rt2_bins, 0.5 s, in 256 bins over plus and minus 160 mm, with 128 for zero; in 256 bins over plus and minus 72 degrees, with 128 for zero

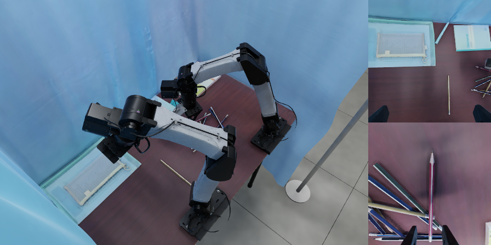R 287 -36 73, -4 -10 -99, 95 -31 -1, 31. L 250 322 336, 51 -12 -85, 0 -99 14, 95. Camera -185 528 1005, 41 -44 -80, -75 -66 -1

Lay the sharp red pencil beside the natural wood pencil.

0 130 130 97 128 128 128 169 128 128 128 128 128 128 0
